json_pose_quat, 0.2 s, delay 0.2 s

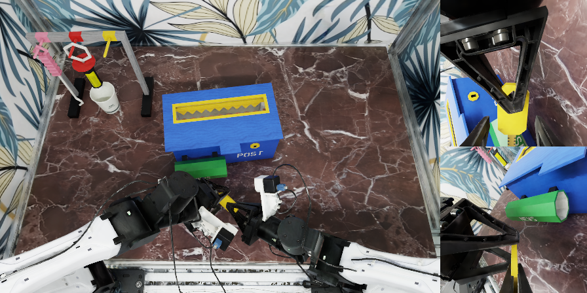R 165 -13 139, 54 79 -29, 46 -57 -68, 6. L 181 15 141, 32 -67 -67, -57 43 -70, 53. Camera 3 1 867, 40 2 -92, 0 -100 -2
{"right": {"position": [0.165, -0.013, 0.139], "rotation": [0.460, -0.801, -0.070, -0.378], "gripper": 0.006}, "left": {"position": [0.181, 0.015, 0.141], "rotation": [0.024, -0.346, 0.845, -0.407], "gripper": 0.053}}

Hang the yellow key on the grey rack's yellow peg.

{"right": {"rotation": [0.460, -0.801, -0.070, -0.377], "gripper": 0.000}, "left": {"position": [0.180, 0.011, 0.142], "rotation": [0.028, -0.335, 0.846, -0.414], "gripper": 0.052}}
